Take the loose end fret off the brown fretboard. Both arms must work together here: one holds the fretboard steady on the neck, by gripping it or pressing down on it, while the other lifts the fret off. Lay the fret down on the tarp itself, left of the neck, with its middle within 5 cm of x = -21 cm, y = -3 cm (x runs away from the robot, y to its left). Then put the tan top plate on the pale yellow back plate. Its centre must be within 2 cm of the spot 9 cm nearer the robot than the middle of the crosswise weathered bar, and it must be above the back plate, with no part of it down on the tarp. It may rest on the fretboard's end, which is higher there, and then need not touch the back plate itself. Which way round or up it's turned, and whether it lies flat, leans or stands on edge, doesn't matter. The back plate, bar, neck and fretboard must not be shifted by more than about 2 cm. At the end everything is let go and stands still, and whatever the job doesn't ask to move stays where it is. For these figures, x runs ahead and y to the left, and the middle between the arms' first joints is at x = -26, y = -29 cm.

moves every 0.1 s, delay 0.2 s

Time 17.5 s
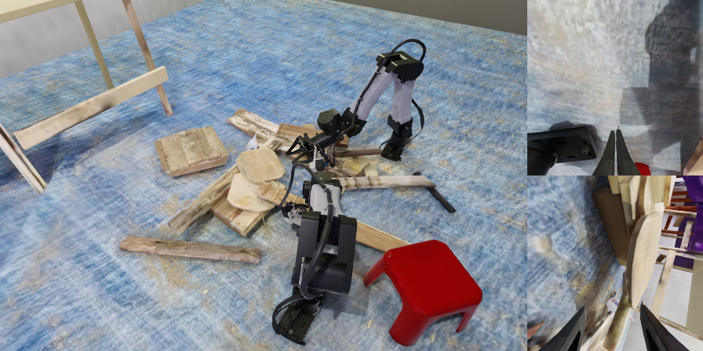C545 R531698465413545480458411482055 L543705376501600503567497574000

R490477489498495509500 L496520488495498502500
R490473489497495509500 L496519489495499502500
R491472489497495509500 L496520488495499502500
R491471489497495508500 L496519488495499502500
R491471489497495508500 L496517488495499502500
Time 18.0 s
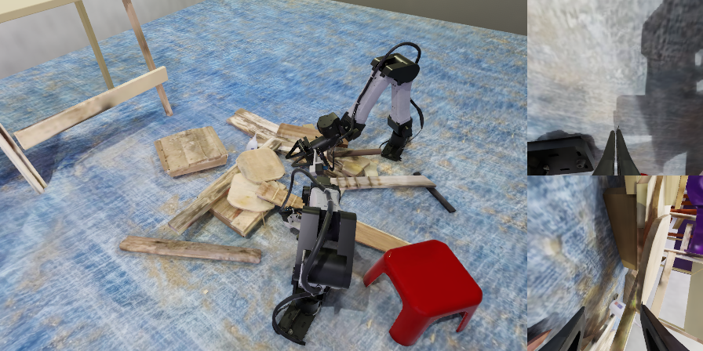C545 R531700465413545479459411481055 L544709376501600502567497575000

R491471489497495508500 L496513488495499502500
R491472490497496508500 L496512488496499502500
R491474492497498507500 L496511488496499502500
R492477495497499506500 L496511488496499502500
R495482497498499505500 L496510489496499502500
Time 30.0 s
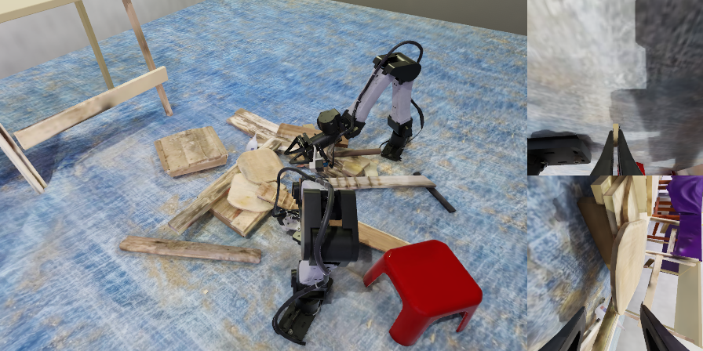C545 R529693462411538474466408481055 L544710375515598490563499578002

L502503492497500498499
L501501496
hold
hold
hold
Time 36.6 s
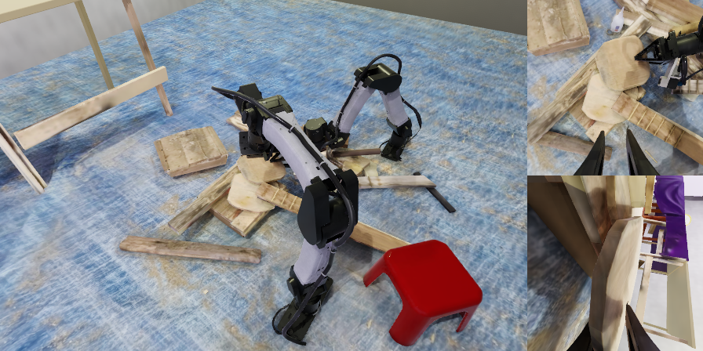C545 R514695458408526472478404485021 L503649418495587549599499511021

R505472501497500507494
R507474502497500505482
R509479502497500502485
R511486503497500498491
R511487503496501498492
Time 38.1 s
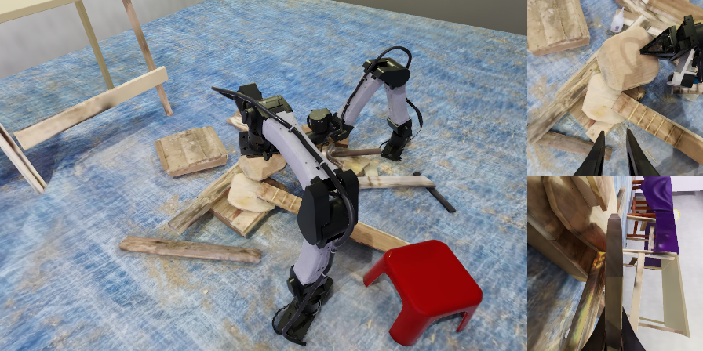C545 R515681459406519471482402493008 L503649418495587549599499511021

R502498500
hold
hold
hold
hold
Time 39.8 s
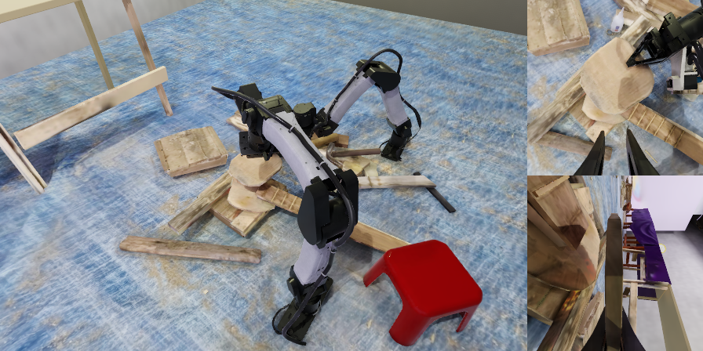C545 R504678443425517436486401491008 L503649418495587549599499511021

R492523483502488500492
R493525488502491499492
R495526492503494499492
R495524495502497499492
R495522497
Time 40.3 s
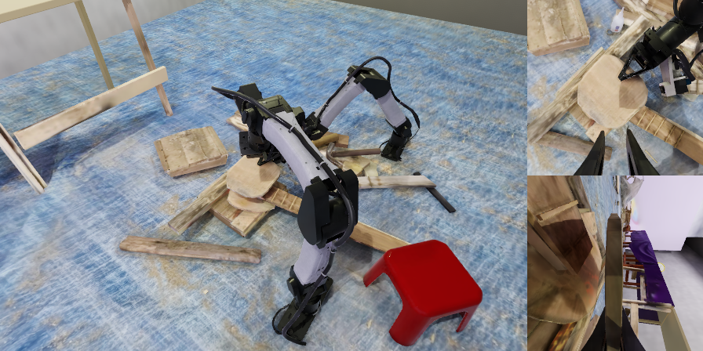C545 R503681438433516427487401490008 L503649418495587549599499511021

R495519497
R495520497
R495522498
R495524498
R496523498
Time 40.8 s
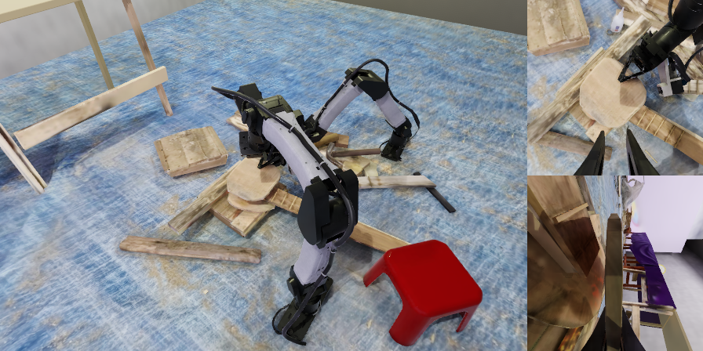C545 R503683437433516427488401490008 L503649418495587549599499511021

R496520498
R496517498
R496517498
R496517498
R496517498
R497514498
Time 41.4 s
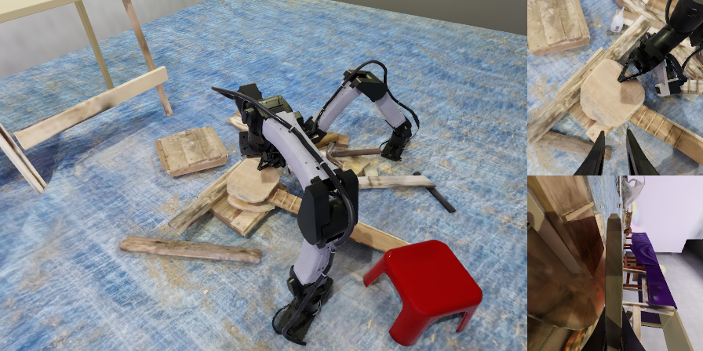C545 R502686437434516427487401489008 L503649418495587549599499511021

R498508499
R500507500
R500507500
R501506500
R501506500
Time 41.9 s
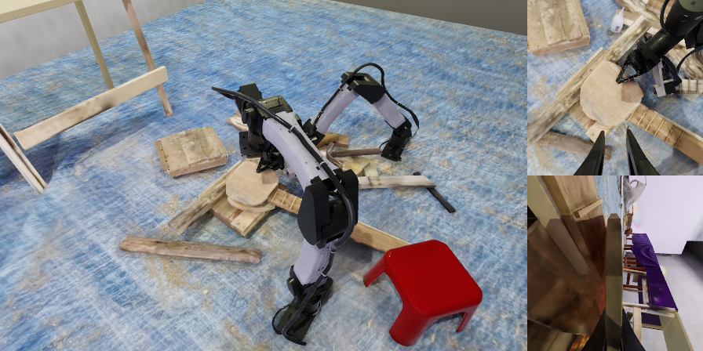C545 R502687437434516427489401488008 L503649418495587549599499511021

R501506500
R501506501
R501505501
R501505500
R501505500
R501505500
R501505500
R501505500
R501505500
R501504500
R501505500501500499514
R501504501501500499514
R500502500500500500511
R499490500
R499491500
R500491500
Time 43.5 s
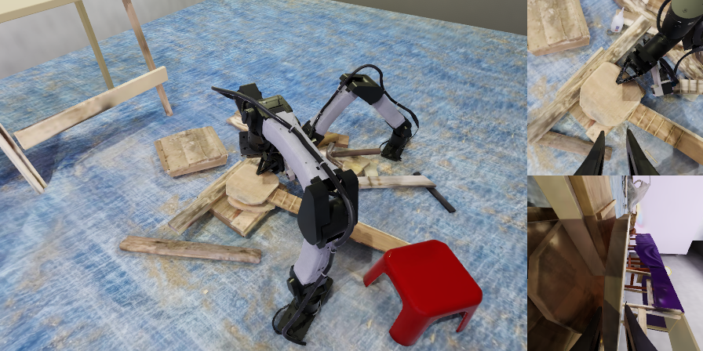C545 R502691437435519427485402487021 L503649418495587549599499511021

R500492500500500502510
R500492500500500502510
R500494501500500501505
R500496501
R500496501
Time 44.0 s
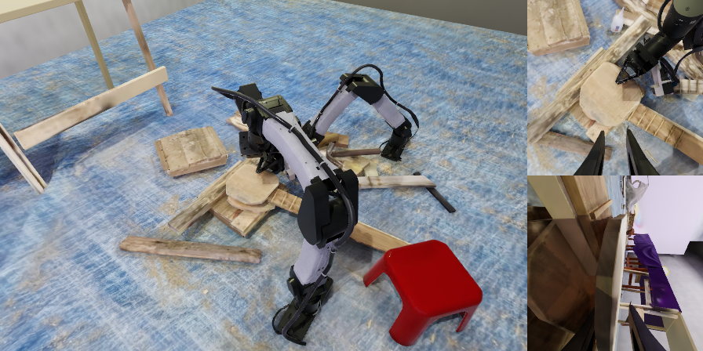C545 R502690437435518427487402488030 L503649418495587549599499511021

R500496500
R502496503
R504495505
R507495509
R509493512
R511491516
R512488518
R514484519
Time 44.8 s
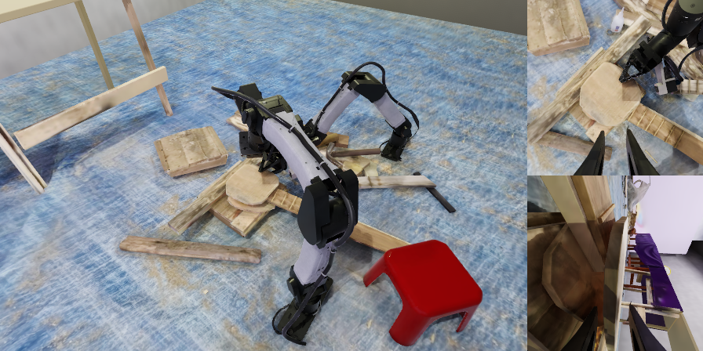C545 R506690441434520427484402487031 L503649418495587549599499511021

R516478519499498504500
R517467517498498505500
R517460517498497506500
R517455516498497506500
R517455516499497505500
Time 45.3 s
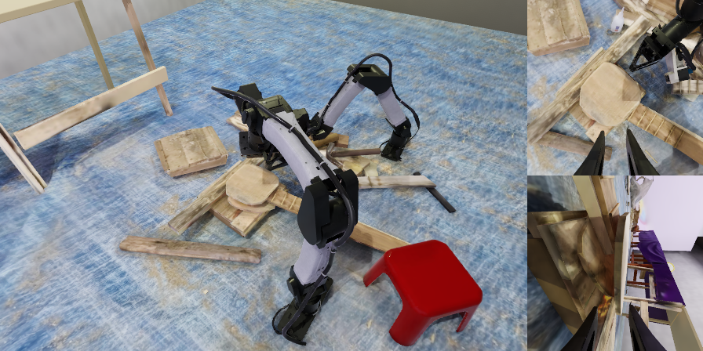C545 R512685449433521429483402487031 L503649418495587549599499511021

R512466509499497504500
R507477503499497504500
R504489499499497503500
R503494498499497502500
R502493499499498502500
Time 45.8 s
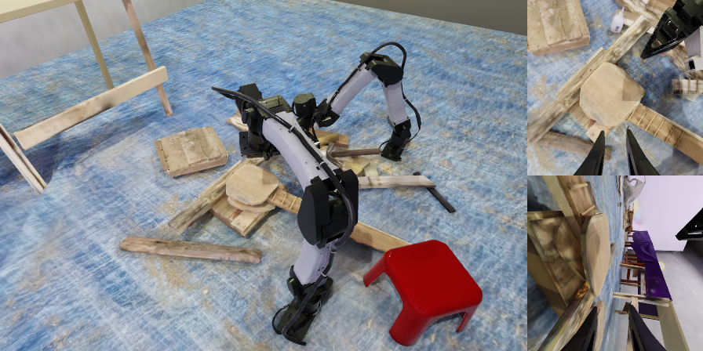C545 R515677453433519428485402488031 L503649418495587549599499511021

R502493499499498502500
R501493499
R501494500
R500494500
R500495500
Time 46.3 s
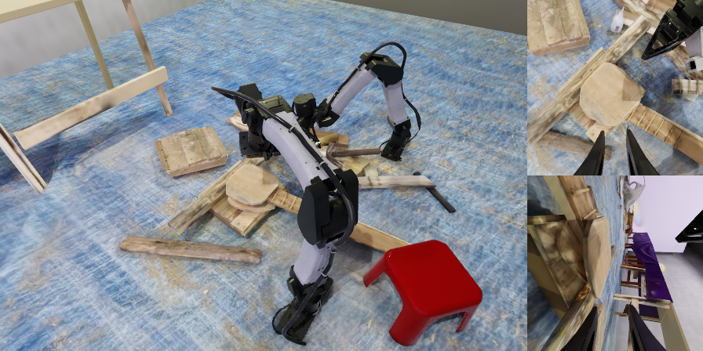C545 R516677452434518427486402488031 L503649418495587549599499511021

R500496500
R500497500
hold
hold
hold
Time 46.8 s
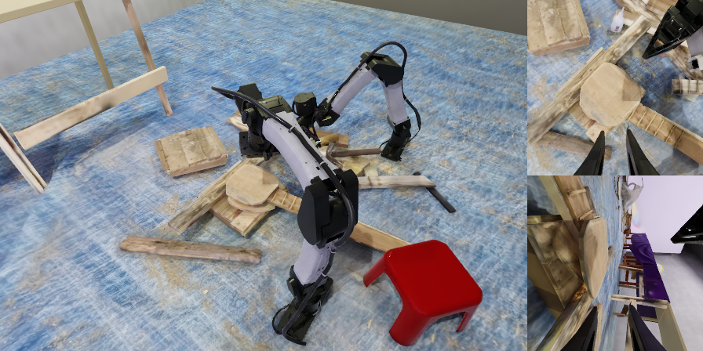C545 R516675452434517427487402488031 L503649418495587549599499511021

hold
hold
hold
hold
hold
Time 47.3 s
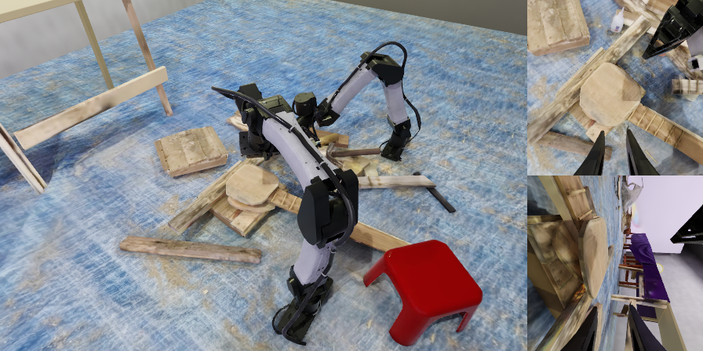C545 R516675452434517427487402488031 L503649418495587549599499511021

hold
hold
hold
hold
hold
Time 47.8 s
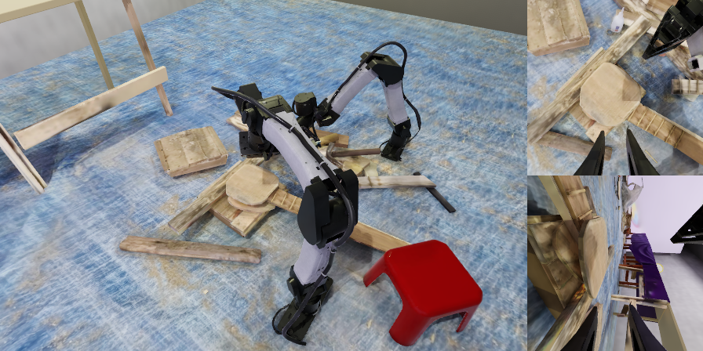C545 R516675452434517427487402488031 L503649418495587549599499511021

hold
hold
hold
hold
hold
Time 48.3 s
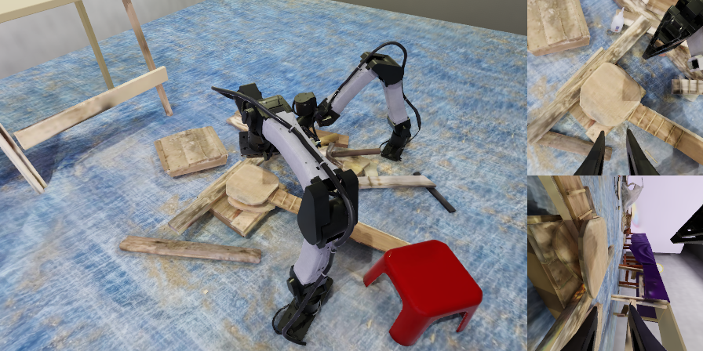C545 R516675452434517427487402488031 L503649418495587549599499511021

done
